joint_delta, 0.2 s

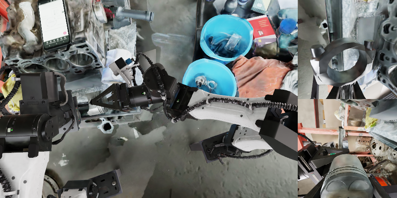R joints 46 87 40 37 -34 80, 231 112 653, 17 98 -14, 6 -15 -99, 63. L joints -16 68 70 -70 0 -97, 246 189 647, 35 -10 -93, 92 -14 36, 17. Camera 64 26 1247, 22 -7 -97, -31 -95 0

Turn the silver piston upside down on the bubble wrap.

R496502502499505324459 L478347350730460464483
